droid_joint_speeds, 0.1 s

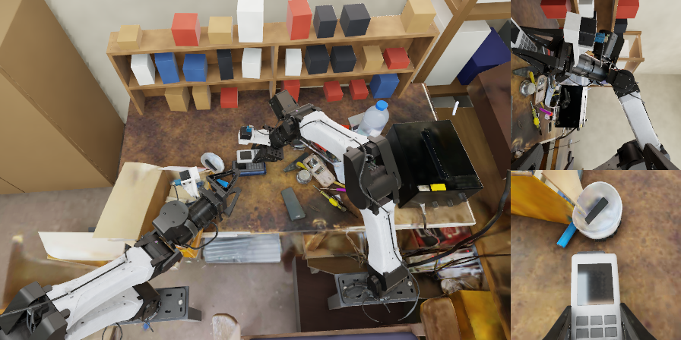R joints 26 127 101 -44 -35 -58, 407 -9 94, 1 64 -77, 100 0 0, 44. L joints -46 60 20 37 2 -90, 244 50 236, 67 -74 -6, 4 -5 100, 93. Camera -86 19 914, 47 -3 -88, -7 -100 -1

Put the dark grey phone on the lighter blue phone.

[0.06, 0.09, 0.00, 0.08, 0.02, 0.02, 0.65, 0.04, -0.02, -0.01, -0.01, 0.09, 0.00, 0.01]
